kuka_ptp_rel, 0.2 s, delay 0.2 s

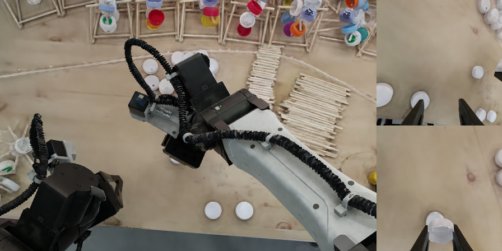R joints 36 102 65 -36 -16 -32, 283 28 62, 9 40 -91, 94 -33 -5, 28. L joints -29 42 22 -36 -4 -60, 187 140 69, 51 -20 -84, 42 -79 44, 43. Camera 107 -9 699, 31 2 -95, 7 -100 0

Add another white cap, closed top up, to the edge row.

R: PTP_REL {A1 -3.14, A2 -2.40, A3 -4.77, A4 7.38, A5 -6.18, A6 0.36}
R: GRIP(22.7)
L: PTP_REL {A1 6.51, A2 2.41, A3 -1.11, A4 6.98, A5 10.51, A6 0.62}
L: GRIP(42.7)
